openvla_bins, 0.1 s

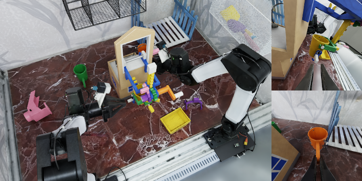R 89 -157 983, -61 -40 69, 76 -56 33, 9. L -56 50 796, 93 -23 27, 36 56 -75, 19. Camera 857, 0 -51 -86

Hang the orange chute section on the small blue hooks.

132 136 117 126 129 134 0 128 128 128 128 128 128 52
